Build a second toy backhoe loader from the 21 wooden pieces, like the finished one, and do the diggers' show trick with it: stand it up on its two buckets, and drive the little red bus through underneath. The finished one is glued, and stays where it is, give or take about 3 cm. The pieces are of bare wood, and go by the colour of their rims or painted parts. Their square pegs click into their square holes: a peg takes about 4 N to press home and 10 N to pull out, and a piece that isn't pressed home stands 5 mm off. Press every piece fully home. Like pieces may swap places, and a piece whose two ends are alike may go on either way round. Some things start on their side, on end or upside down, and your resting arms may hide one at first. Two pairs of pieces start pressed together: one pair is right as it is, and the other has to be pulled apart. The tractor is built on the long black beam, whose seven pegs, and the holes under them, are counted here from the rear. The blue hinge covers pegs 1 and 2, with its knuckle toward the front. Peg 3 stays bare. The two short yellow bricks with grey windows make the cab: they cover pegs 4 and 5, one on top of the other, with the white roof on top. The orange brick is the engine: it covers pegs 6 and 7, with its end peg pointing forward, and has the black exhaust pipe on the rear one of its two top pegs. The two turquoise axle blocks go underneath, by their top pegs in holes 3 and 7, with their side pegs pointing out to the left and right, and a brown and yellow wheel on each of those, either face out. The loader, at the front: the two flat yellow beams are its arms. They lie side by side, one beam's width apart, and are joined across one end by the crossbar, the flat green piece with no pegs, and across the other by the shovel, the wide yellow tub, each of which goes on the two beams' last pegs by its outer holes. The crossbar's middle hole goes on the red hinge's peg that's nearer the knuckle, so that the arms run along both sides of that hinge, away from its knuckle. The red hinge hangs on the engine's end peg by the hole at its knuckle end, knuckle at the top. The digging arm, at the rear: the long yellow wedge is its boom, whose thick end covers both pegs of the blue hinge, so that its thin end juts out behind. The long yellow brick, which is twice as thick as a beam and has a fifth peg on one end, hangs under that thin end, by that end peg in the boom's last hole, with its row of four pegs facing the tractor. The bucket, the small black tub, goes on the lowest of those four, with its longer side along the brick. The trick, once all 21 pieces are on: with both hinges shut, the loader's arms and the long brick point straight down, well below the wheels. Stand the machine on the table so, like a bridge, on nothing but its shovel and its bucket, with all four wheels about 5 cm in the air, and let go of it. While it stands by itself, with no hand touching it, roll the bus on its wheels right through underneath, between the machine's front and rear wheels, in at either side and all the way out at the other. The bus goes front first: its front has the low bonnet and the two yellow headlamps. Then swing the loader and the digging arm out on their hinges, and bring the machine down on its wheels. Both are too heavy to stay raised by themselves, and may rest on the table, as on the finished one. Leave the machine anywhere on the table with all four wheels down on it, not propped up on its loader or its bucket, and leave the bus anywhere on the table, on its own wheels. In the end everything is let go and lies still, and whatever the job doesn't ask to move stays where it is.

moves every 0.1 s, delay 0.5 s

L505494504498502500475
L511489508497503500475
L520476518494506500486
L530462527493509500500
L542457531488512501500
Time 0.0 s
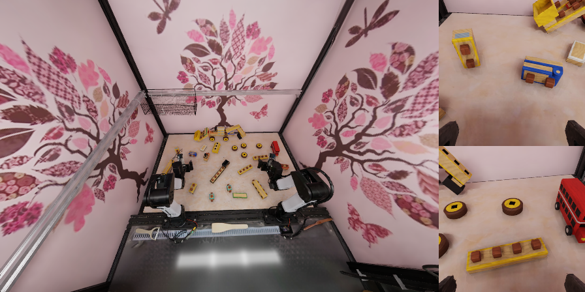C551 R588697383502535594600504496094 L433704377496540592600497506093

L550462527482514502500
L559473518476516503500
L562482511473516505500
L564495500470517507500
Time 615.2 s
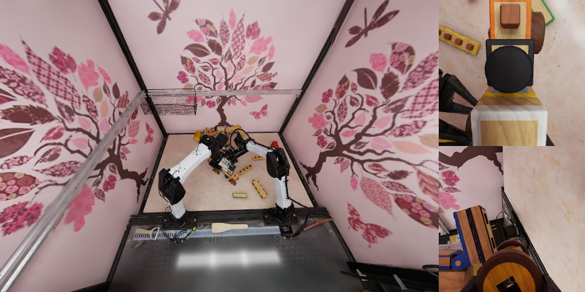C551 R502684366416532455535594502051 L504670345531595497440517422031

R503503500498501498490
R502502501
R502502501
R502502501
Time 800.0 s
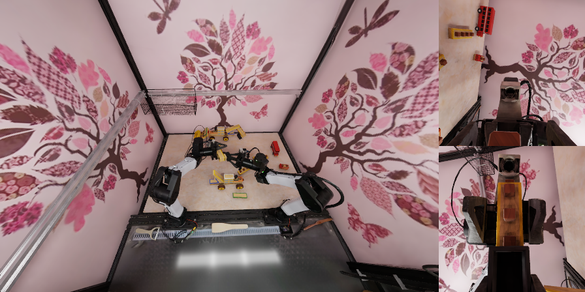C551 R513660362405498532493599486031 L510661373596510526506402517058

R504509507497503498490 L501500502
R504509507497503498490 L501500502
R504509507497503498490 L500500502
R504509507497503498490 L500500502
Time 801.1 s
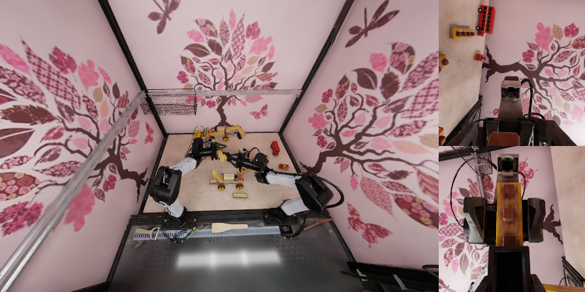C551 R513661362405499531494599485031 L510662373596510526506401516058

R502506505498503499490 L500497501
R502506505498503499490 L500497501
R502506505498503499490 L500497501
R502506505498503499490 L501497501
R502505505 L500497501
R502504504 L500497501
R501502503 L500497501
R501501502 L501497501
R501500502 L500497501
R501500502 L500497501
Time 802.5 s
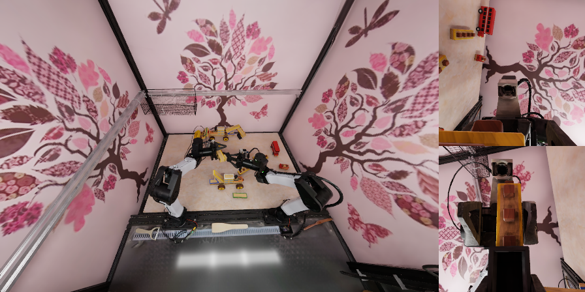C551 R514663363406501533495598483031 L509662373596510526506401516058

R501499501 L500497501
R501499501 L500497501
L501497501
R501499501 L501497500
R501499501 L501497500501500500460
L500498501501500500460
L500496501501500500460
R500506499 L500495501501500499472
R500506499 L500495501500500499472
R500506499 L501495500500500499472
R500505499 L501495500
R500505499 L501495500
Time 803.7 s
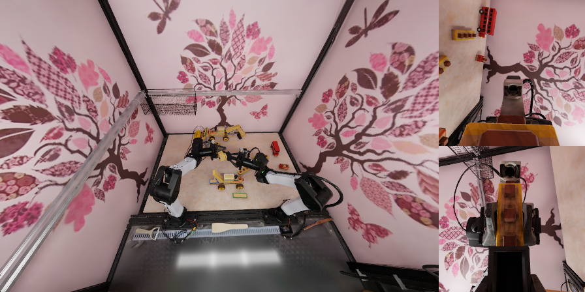C551 R514661364406499534493599485031 L509662373596511526507401516029

R500505499 L500495501
R500505499 L500495501
R500505499 L500495501
R500505499 L501495500
R500505499 L501495500
R500505499 L500495500
R500505499 L500495501
R500505499 L500495501
R500505499 L500495500
R500504499 L500494500
R500504499 L501494500
R500504499 L501494500
R500504499 L500494500
R500504499 L500494500
R500504499 L500494500
R500504499 L500494500
R500504499 L500494500
R500504499 L500494500
R500504499 L500494500501500499540
R500504499 L500494500501500499540
R500503499 L500494500501500500535
R500491501504500502490 L500496501
R500490502504501503490 L500496501
R500490502504501503490 L500496501
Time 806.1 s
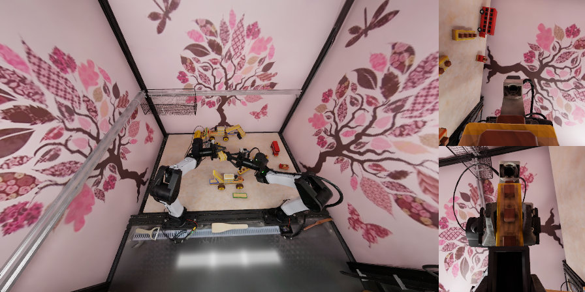C551 R514662364406500534494599484031 L509663373596511526506401516035

R500490502504501503490 L500495501
R500490502504501503490 L500495501
R500490502504501503490 L500496501
R500489502504501503490 L500495501
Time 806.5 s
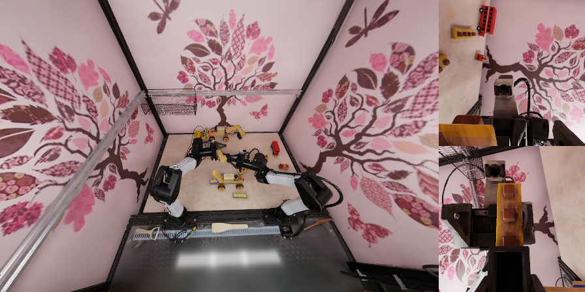C551 R514665363406504533497598480031 L509662373596510526506402517070

R500490502504501503490 L497497496503498500500
R500490502504501503490 L494498491503497500500
R500490502504501503490 L489500484504495500500
R501490503504501503490 L486501478504493500500
R501490505504502503490 L487502480503493500500
R502489506504503503490 L489503486502493500500
R502489506504503503490 L491505492501494500500
R502489506504504503490 L492506493501495500500
R503489507504504503490 L494506495500496501500
R503489507504504503490 L496506496500497501500
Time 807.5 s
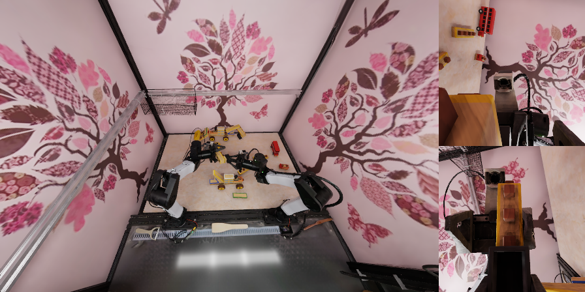C551 R513666362405504530498598480031 L507662368595509529505401515070

R502488507504504503490 L497506498
R502489507504504503490 L497506498
R502489507504504503490 L497506498
R502488507504504503490 L497506498
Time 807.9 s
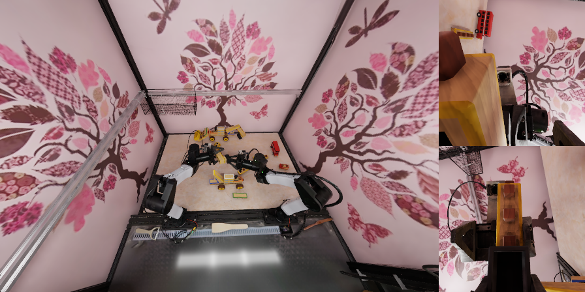C551 R513666362405504530498598480031 L505661365594507534503401513070

R503488507504504503490 L497507498
R503488507504504503490 L497506498
R502488507504504503490 L498506498
R502488507504504503490 L498506499
R502488507504504503490 L498506499
R502488507504504503490 L498506499
R502488507504504503490 L498506499
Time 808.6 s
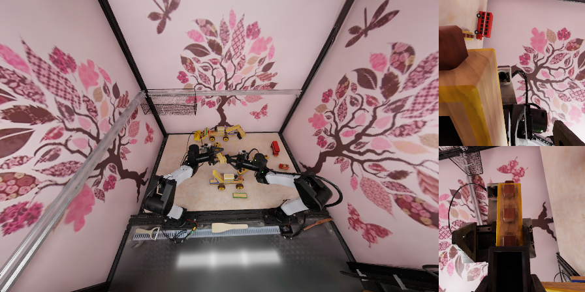C551 R513666362405504530498598480031 L505661365594507535503401513070

R502488506504503503490 L498506499
R502488504504502503490 L498506499
R501488503504501503490 L499507499
R501489502504501503490 L499507498
R501489502504500503490 L499507498
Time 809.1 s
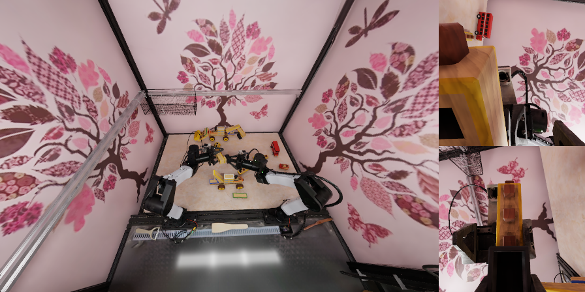C551 R513666362405504531498598480031 L504661365593507535503401513070

R501489502504500503490 L499507499
R500489501504500503490 L499508499
R500489500504500503490 L499508499
R500489501504500503490 L499508499
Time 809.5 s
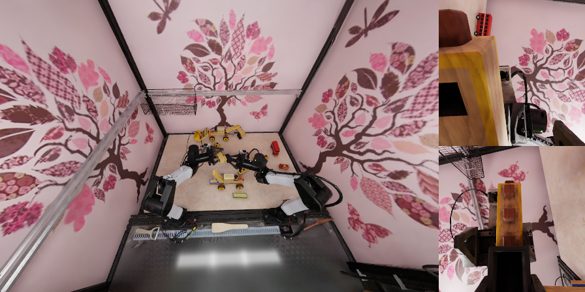C551 R514666363405504532497598480031 L504661365593507535502401512070

R501489501504500503490 L499508499
R501489501504500503490 L499508498
R501488501504500503490 L499507499
R500488500504500503490 L499506499
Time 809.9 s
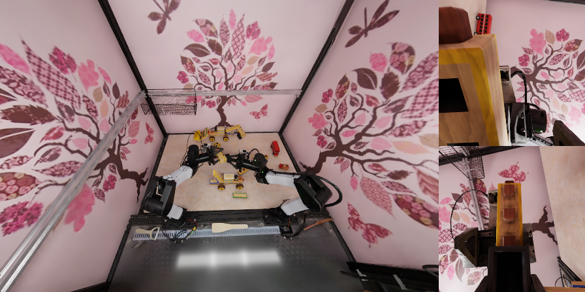C551 R514666363406504533497598481031 L504661365593507536502401512070

R500488500504500503490 L500505499
R501488500504500503490 L500505499
R500488500504499503490 L500505499
R500488500504499503490 L499505500
R500488500504499503490 L499505500
R500488499504499503490 L499504500
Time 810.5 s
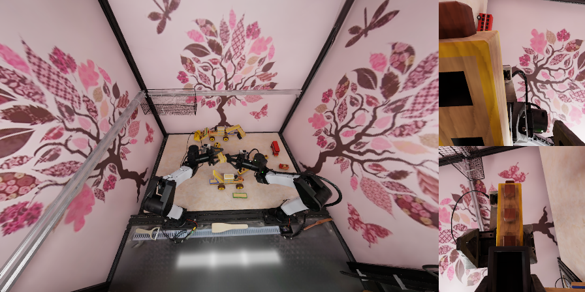C551 R514666363406504533497598481031 L504662365593507536503401512070

R500487499504499503490 L500504500
R500487499504499503490 L500504500
R500487499504499503490 L500504499
R500487500504499503490 L499504500
R500488499504499503490 L499504500
R500488500504500502490 L499504500
R500489499504500502490 L500504499
R500489500504500502490 L500504499
R500489500503499502490 L500504499
R500489500503499502490 L500504500
R500489499504499502490 L499504500
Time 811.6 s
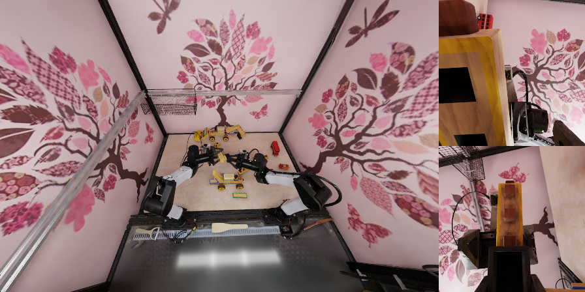C551 R514666364406503533497598481031 L504662365593507536503401512070

R500489499504500502490 L499504500
R500489499503500502490 L500504500
R500489500504500502490 L500504499
R500489500504499502490 L500504499
R500489500503499502490 L500504500
R500489499504499502490 L500503500
R500489499504499502490 L500503500
R500489499503500502490 L500503500
R500489500504500502490 L500503500
R500489499504500502490 L500503500
R500489500504499502490 L499503500
R500489499504499502490 L500502500
R500489500504499502490 L500502500
R500489499503500502490
R500489500504500502490
R500489500504500502490
R500489500503499502490
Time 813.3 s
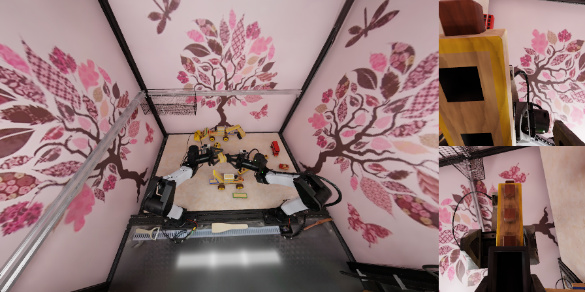C551 R514666364406503533497598481031 L504662364593508536503401513070

R500489499504499502490
R500489499504499502490
R500489500503500502490 L499503500498500500500
R500489500504500502490 L498506500497499499500
R500489500504500502490 L498508500496499499500
R500489500504499502490 L499507500496499499500
R500489500503499502490 L500503502497499498500
R500489499504499502490 L500503502497499498500
R500489499504499502490 L500503502498499498500
R500489499504500502490 L500502502
